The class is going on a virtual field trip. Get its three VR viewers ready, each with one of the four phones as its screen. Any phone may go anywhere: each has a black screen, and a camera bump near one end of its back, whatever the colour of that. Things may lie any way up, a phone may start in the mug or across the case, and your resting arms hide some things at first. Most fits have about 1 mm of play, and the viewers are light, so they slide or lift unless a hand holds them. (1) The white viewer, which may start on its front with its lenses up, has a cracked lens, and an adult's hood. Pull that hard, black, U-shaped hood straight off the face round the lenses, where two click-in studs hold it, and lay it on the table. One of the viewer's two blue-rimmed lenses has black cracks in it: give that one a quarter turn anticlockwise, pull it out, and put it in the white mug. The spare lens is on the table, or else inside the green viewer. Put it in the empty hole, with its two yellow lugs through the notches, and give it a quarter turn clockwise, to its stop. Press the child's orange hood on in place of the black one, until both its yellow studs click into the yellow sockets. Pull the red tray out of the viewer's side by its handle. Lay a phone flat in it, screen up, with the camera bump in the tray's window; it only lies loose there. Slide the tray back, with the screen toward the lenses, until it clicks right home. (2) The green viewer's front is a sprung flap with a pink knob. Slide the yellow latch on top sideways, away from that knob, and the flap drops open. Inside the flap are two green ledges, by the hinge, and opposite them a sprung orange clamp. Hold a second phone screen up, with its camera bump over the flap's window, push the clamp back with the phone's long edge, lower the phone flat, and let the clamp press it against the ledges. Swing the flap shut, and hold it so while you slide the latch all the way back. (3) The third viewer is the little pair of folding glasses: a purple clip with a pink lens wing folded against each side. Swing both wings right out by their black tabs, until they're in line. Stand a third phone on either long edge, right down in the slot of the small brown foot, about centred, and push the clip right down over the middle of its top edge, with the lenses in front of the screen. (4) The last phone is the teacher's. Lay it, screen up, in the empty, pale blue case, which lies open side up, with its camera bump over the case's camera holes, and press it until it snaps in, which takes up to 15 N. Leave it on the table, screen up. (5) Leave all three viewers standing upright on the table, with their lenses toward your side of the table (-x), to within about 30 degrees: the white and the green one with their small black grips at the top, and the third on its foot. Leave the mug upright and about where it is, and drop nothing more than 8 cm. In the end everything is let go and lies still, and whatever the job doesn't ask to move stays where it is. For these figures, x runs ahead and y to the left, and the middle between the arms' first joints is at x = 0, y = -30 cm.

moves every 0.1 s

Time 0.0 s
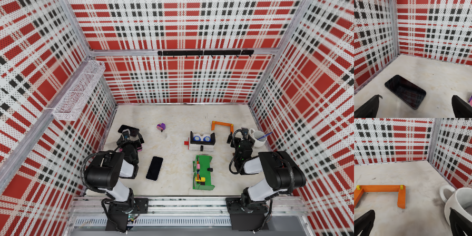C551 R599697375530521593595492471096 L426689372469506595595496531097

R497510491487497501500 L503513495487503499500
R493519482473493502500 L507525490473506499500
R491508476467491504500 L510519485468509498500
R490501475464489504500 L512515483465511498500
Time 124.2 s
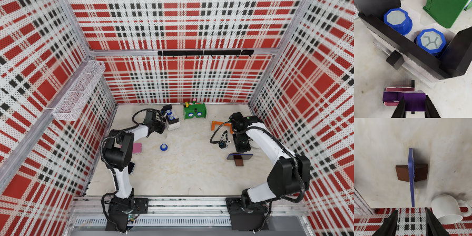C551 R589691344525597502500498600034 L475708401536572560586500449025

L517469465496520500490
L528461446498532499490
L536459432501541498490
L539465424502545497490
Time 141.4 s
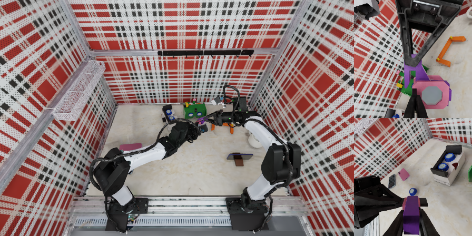C551 R538661377409535522539553575018 L527664372560525576542571444005

R510516507465522502490
R511518505463523502490 L500502499
R511521503462523502490 L500502499
R512520502462523503490 L500503498
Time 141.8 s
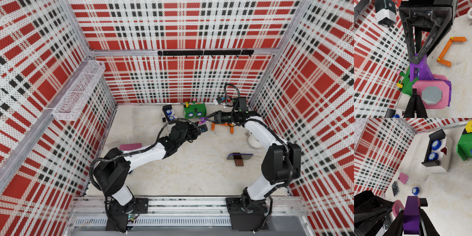C551 R540664380414542528551574545018 L527663373560524577543571444005

R512520500463523503490 L501503498
R512520498463523503490 L500503498
R512521496463523503490 L500503498
R511521493463523503490 L500503498
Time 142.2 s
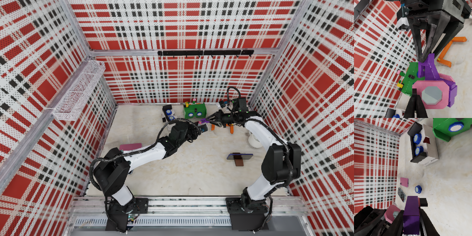C551 R543669380419551531555583506018 L527664373559524577543571444005

R511521491463523502490 L500503498
R511520489463523502490 L500502499
R510519487463523502490 L499502499
R509517486465522502490
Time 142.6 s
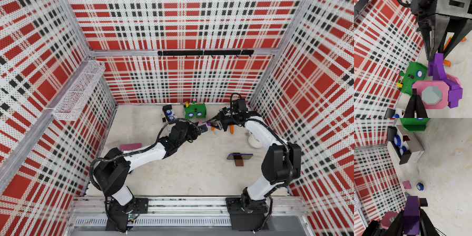C551 R546674378425559529549580465018 L527664373559525576542571444005

R508514486466520502490
R506510489475515501490
R504505492484510500490
R502504495491505500490
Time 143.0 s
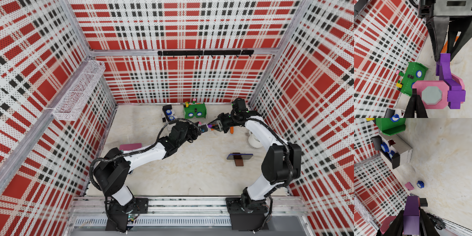C551 R547676376428564526542571444018 L527664372560525576542571443005

R502503496494503500490
R502503497494503500490
R502503497494503500490
R501502497494503500490
R501503497495503500490
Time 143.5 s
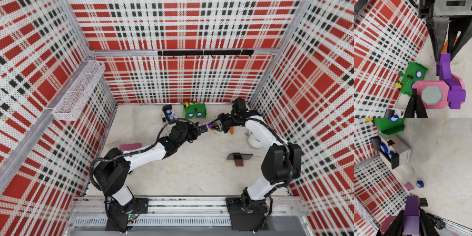C551 R547676376428565526543570443017 L527664372560525576542571443005

R501503497495502500490
R501503498495502501490
R500502498496502501490
R500502499497502501490
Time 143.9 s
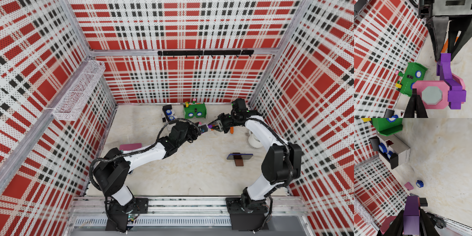C551 R547676375428565525542569441017 L527664372560525576542570443005

R500502499497501501490
R500502500
hold
hold
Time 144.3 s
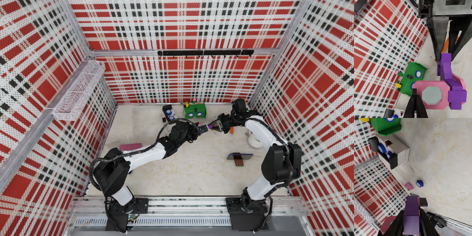C551 R547676375428565525542568440017 L527664372560526576542571443006

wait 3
L499500501500499500540
L499500501500499500540
R500500503505498499490 L501499500498500497532
R499496505510495499490 L503495500498500493506
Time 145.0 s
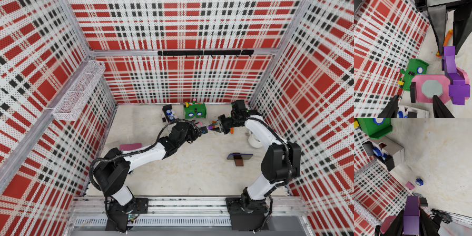C551 R548677374429567522537562431017 L526666372558528577537575445049

R499495506511494498490 L504494499498500492500
R499496505511494498490 L504494499498500492500
R499496504509495498490 L504494500498500492500
R499497503507496499490 L503493500499500493500
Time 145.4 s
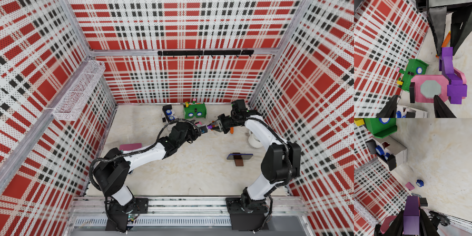C551 R548677375429566524539566436017 L526665372558527577540573444050

R499498501505497499490 L495488490501500495500
R499499500503498499490 L487484480503501497500
L479477463513503501500
R499499498 L477468451522506502500
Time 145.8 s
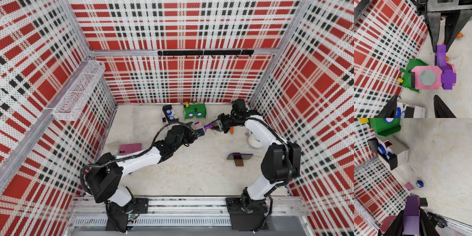C551 R548677375428565525541568439017 L522663365560523577541574446050

R493495483487503504490 L480471442531509506500
R488490469474505508490 L482476441536510509500
R483480458462507512490 L485482441539511511500
R477470452457508514490 L486485440539512512500
